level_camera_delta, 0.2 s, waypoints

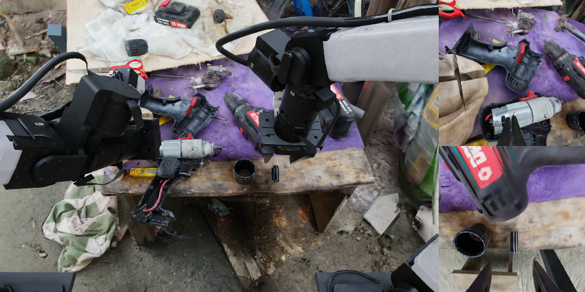R 110 472 329, -4 100 6, 100 5 -1, 43. L -125 449 368, 30 65 70, 95 -25 -17, 0. Camera 542, 0 80 60, 100 0 0

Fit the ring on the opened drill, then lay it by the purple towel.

R500491501510479506501 L499505500499500501500
